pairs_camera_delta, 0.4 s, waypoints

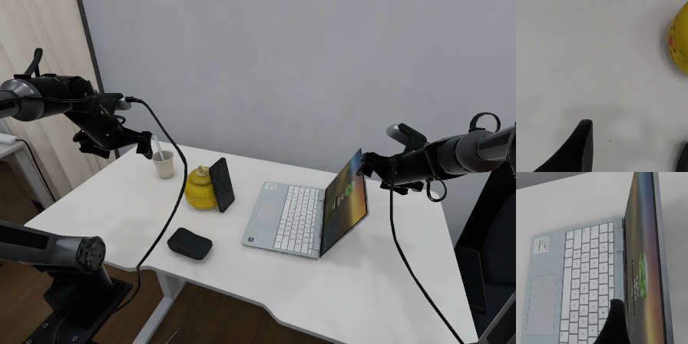R 279 12 677, -17 16 97, 88 47 7, 61. L -313 -46 673, 2 40 92, 100 1 -3, 99. Camera 620, 0 -82 -58

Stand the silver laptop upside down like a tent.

R: position x=+4 y=+2 z=+2 rotation rx=+0.0 ry=+0.6 rz=-0.3 grip=-1 | L: position x=-1 y=+0 z=+0 rotation rx=-0.1 ry=-0.4 rz=-0.2 grip=+1
